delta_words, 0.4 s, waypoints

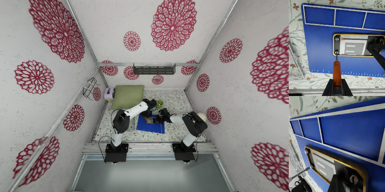R 118 869 390, -67 73 15, 71 68 -18, 0. L 26 770 379, -2 100 -1, 100 2 -7, 14. Camera 887, 1 75 66, 100 -1 0

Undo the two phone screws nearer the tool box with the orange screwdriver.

R right 0 L left 1 down 6 near 1 tipaway 0 close 14
